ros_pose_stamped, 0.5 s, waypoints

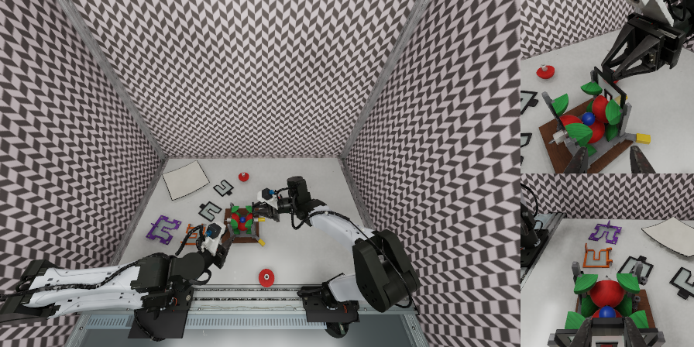R 270 -32 194, 1 96 -28, 100 0 1, 23. L 162 56 222, 77 -54 -34, -57 -82 0, 31. Camera -45 -55 799, 63 1 -77, 0 -100 -1
right_pose: {position: {x: 0.2703, y: -0.0318, z: 0.1937}, orientation: {x: -0.565, y: -0.568, z: -0.428, w: 0.419}}
right_gripper: {position: 0.0233}
left_pose: {position: {x: 0.1617, y: 0.0558, z: 0.2217}, orientation: {x: 0.780, y: -0.246, z: 0.548, w: 0.174}}
left_gripper: {position: 0.0310}

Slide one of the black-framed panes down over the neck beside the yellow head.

right_pose: {position: {x: 0.2723, y: -0.0318, z: 0.1664}, orientation: {x: -0.565, y: -0.567, z: -0.429, w: 0.419}}
right_gripper: {position: 0.0093}
left_gripper: {position: 0.0314}
